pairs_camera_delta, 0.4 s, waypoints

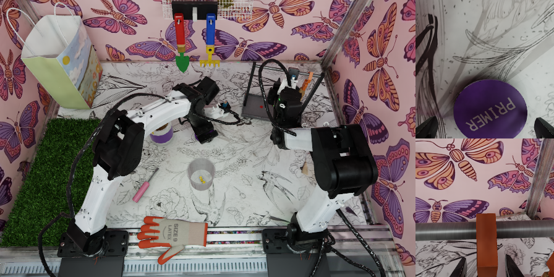R 264 -194 878, 23 -78 58, 97 21 -10, 36. L -14 -32 938, 18 35 92, 44 81 -39, 92. Camera 849, 2 -48 -88

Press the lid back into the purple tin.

R: position x=+0 y=-2 z=-2 rotation rx=+0.5 ry=-0.1 rz=+0.1 grip=+1 | L: position x=+0 y=+13 z=+11 rotation rx=-1.8 ry=+0.4 rz=+0.5 grip=+1
